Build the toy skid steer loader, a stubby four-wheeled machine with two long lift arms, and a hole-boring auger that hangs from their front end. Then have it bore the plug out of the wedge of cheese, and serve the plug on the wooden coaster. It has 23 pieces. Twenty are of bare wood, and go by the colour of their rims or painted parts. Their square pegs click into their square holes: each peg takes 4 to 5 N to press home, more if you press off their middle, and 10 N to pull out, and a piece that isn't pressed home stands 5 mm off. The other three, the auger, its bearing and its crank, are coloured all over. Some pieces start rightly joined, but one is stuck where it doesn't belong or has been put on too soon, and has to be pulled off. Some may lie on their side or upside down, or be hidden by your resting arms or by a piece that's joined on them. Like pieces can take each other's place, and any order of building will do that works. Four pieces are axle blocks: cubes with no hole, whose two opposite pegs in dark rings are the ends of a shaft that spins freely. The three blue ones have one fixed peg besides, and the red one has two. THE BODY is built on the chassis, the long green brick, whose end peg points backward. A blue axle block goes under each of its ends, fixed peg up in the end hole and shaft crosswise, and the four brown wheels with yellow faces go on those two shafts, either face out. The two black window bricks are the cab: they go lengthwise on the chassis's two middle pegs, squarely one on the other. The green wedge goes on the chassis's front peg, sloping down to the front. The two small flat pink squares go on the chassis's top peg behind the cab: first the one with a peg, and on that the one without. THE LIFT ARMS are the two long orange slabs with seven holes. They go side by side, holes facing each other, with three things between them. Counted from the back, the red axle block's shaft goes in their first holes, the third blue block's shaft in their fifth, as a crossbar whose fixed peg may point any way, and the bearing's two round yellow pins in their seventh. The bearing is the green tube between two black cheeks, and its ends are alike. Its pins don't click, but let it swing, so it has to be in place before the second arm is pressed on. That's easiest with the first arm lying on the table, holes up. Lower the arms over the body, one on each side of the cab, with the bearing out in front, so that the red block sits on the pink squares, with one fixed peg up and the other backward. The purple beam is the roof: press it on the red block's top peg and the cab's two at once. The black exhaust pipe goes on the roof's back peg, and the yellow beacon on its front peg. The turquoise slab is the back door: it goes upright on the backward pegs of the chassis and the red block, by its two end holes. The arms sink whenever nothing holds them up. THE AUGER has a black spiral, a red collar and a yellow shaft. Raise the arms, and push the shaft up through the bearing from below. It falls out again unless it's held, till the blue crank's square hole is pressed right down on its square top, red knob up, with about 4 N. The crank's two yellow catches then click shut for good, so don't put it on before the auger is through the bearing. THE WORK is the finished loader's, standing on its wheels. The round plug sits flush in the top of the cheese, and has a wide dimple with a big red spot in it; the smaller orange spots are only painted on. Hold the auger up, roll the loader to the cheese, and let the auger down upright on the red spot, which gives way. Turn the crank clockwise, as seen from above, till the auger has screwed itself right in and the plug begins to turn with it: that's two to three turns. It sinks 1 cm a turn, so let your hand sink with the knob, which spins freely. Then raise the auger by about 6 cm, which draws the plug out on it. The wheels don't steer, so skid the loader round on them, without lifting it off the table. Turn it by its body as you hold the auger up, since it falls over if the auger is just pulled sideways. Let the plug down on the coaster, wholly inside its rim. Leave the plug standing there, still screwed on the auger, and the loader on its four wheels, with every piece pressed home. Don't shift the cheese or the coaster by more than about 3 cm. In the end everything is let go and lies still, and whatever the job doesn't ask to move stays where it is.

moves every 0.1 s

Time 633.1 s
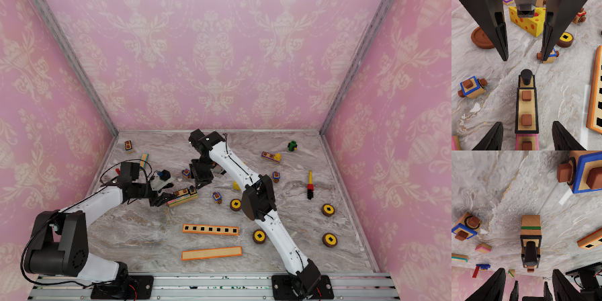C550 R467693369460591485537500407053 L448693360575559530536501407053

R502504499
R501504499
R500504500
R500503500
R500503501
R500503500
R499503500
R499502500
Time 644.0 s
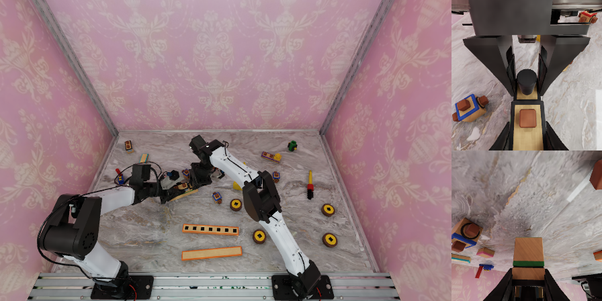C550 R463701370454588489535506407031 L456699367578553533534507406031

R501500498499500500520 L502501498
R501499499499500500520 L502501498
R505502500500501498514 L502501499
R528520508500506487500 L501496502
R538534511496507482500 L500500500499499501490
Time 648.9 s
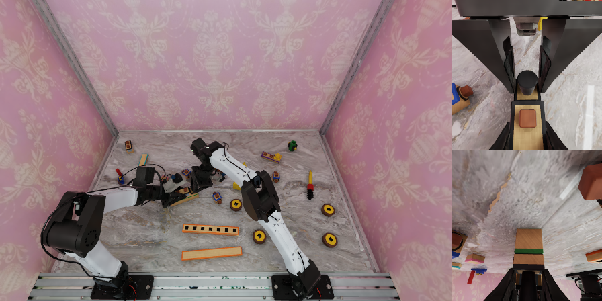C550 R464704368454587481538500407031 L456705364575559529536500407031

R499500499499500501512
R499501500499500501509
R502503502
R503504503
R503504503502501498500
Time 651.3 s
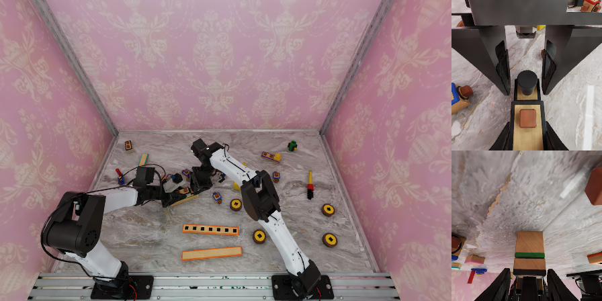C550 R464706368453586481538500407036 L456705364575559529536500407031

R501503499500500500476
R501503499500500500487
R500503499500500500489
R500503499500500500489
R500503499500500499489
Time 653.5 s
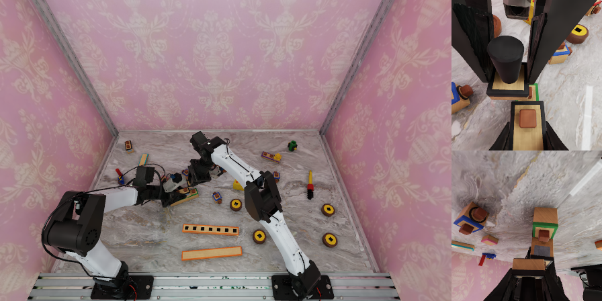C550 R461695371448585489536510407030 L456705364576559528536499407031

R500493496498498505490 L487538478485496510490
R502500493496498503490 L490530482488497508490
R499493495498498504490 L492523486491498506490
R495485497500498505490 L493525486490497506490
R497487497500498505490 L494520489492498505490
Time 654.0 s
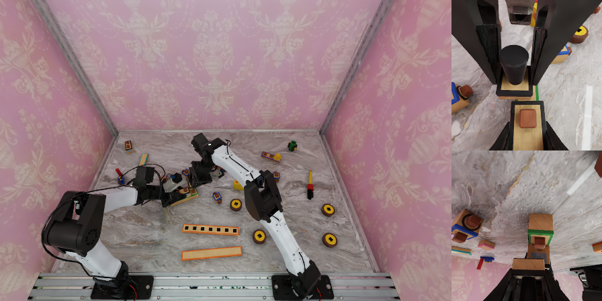C550 R463698370449585486536506407030 L456705364576559528536499407031

R498489497500498505490 L495516491494498504490
R499491497500498505490 L497512493496499503490
R499486499500498505490 L497510494496499503490
R498481501502498506490 L498508495497499502490
R497478502502498507490 L499506496498499502490
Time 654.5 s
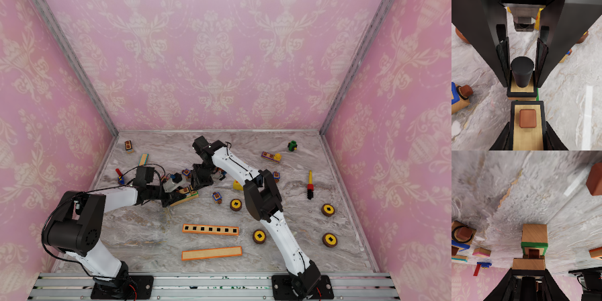C550 R464702369450585484536503407030 L456705364576559528536499407031

R496478501502498506490 L499503498499500501490
R496478500502498506490 L500501499500500501490
R495478499502498506490 L500500499
R495478499502498506490 L500500499
R496479500502498506490 L501499500501500500490
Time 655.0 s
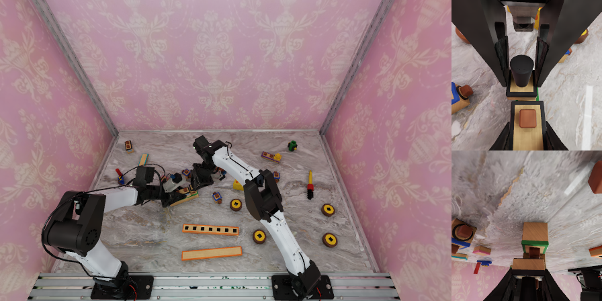C550 R464701369449584483537504407030 L456705364576559528536499407031

R497481501502498505490
R498486501502499503490
R499493501
R499498500
hold
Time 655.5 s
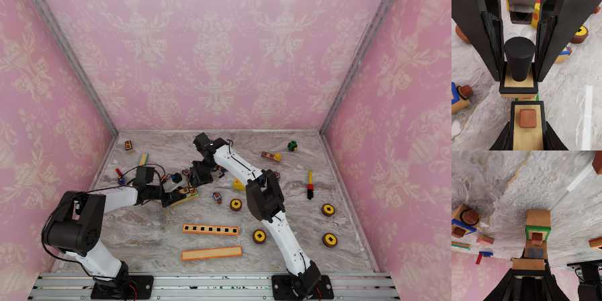C550 R463697370446582484538507408030 L456705364576559528536499407031

hold
hold
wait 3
R505490504503501501490
R511479507507502503490
R517477515509503502490
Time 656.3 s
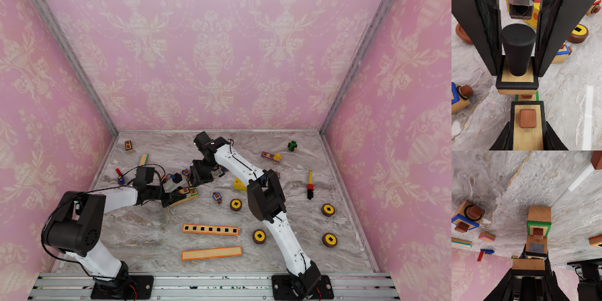C550 R464693370444582486537510408030 L456705364576559529536500407031

R522479524509504501490
R518503527505504497490
R515529524499504492490
R509549515494504488490
R507566508490503485490
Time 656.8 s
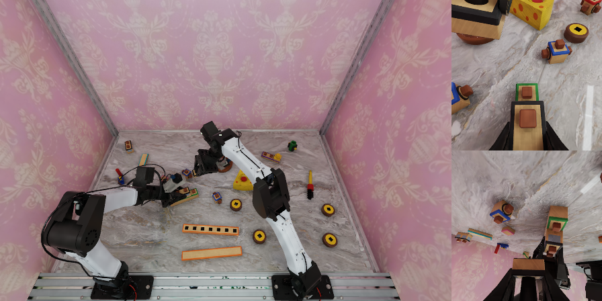C550 R468689378443582494533516407030 L456705364576559529536500407031

R508562502489503486490
R508555500490503487490
R507545499492503489490
R505541501493503490490
R506542499492503490490
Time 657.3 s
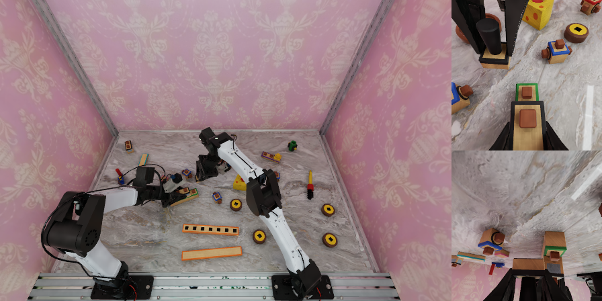C550 R469700380451586490532507406030 L456705364576559529536500407031

R506540498493503491490
R507537496493503492490
R507533496495502493490
R506534497495502494490
R506536497495502494490
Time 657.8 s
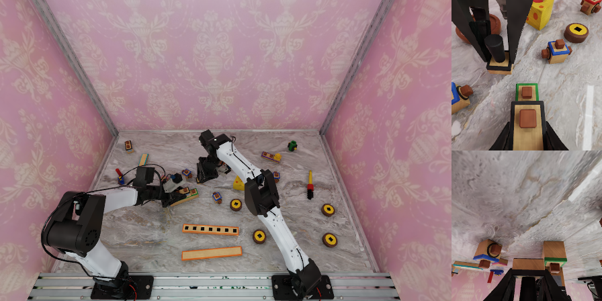C550 R470704380453587488532504405030 L456705364576559529536500407031

R505533498496502495490
R504534499496502495490
R504533499497502495490
R503532499497502495490
R504532498497502495490
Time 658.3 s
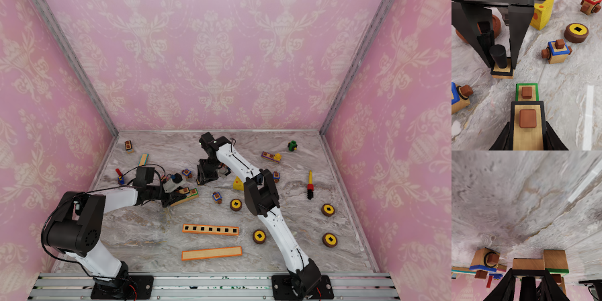C550 R470707380454588487532503405030 L456705364575559529536500407031

R505528498497502495490
R505526498497502495490
R505522499497502496490
R504521499497502496490
R505521498497502496490
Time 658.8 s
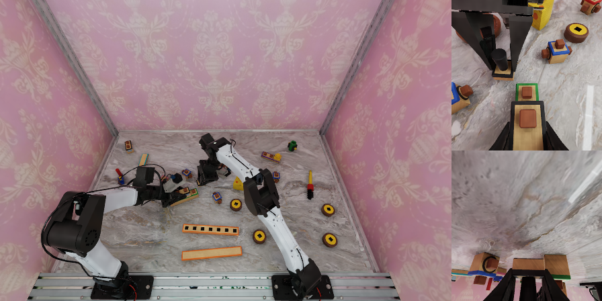C550 R470709380454588487531503405030 L456705364575559529536500407031

R504520497497501496490
R504518498497501496490
R502512499498500497490
R501508500
hold
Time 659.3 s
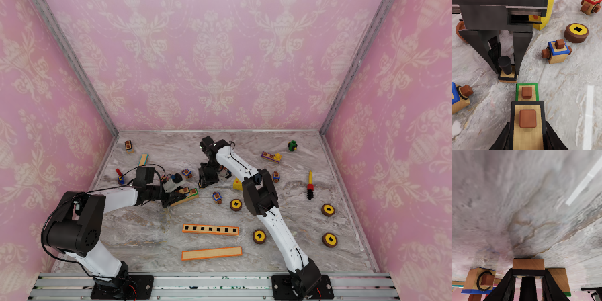C550 R471713379457589486530499405030 L456705364575559529536500407031

hold
hold
hold
hold
hold
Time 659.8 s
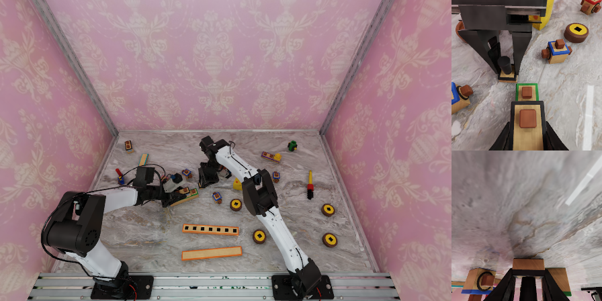C550 R471713379457589485530499405030 L456705364575559529536500407031

hold
hold
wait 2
R500501500500500500521 L499501500499500500514
R500501499500500500521 L499502499
R500500499500500500515 L499501499499500500520
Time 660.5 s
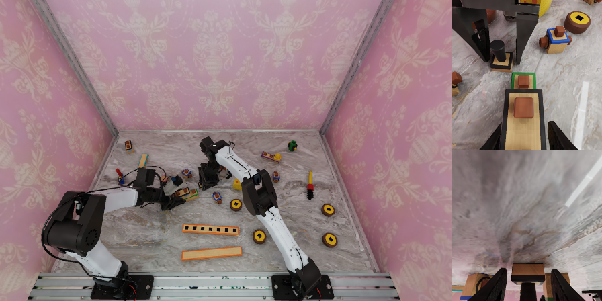C550 R472715379458590485530498405050 L454710361572565525538494408046

R499496499 L504489509506501497509
R498495499 L506482515509502495505
R498495498 L508479517511503494500
R498495498 L508478518511503493500
R499495498 L508478518511503493500
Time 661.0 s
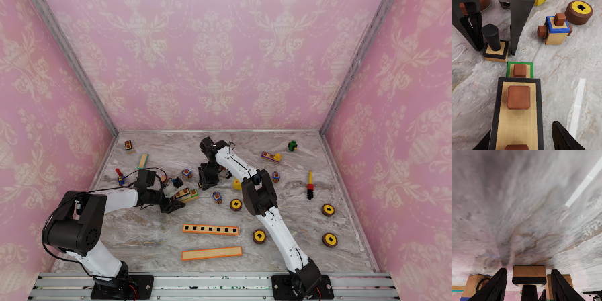C550 R471715380458590486530499405050 L454711359571567524538492408053

R499495498 L508478518511503493500
R500495498 L507480517510502494500
R505484500 L504485514508501496500
R510473502 L502491508506501498500
R515462505 L501496504503500499500
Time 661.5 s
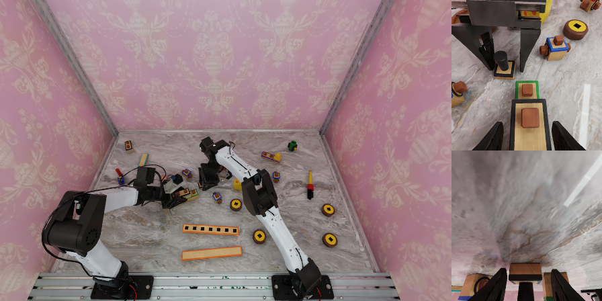C550 R472713379459590484530497405050 L456706363575560527536498407053

R517453508 L500498502
R514464508
R513482504
R521495498500493498500
R527498494503486496500
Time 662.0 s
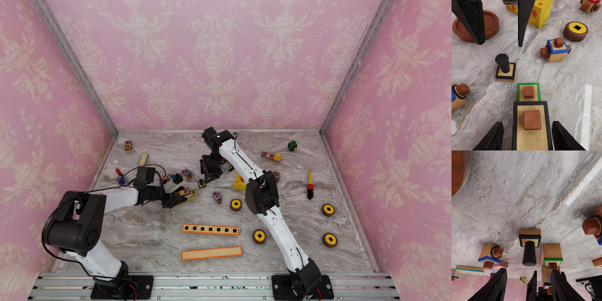C550 R475703380458590485534500406050 L456706364575560528535498407053

R535493494507481495500
R540480497512478495500
R540470500517477497500
R539470501518475497500
R539476501518475497500 L498500499497500507500
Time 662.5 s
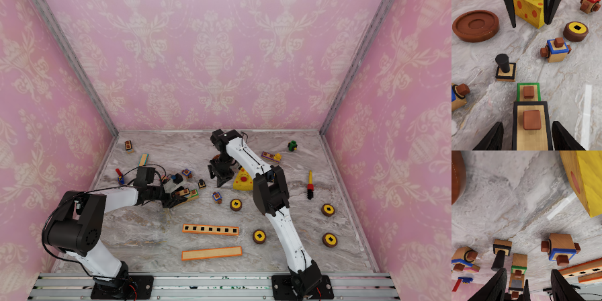C550 R488701375468593481554502416050 L456706364575560528535498407053

R538483503518475496500 L497500498494500514500
R540488502517475495500 L495500499492499521500
R540487503517475495500 L495502495491499525500
R539486504518474496500 L492506490489499527500
R539485504518474496500 L488508488488498528500
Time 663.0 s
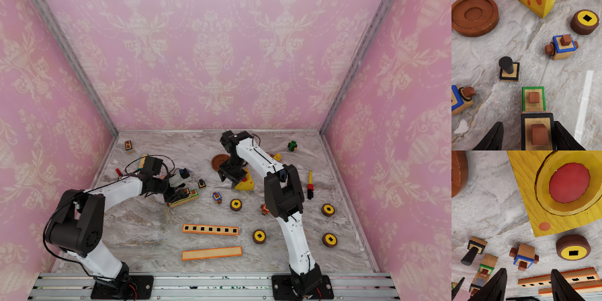C550 R503699370479597487579509439050 L457703366562575523535500406053

R538486504518474496500 L485509488487498529500
R538487504518474495500 L485511488486498529500
R538488504518474495500 L484514487485498530500
R538488504517474495500 L483517485484498531500
R538488505517474495500 L482516485487498524500
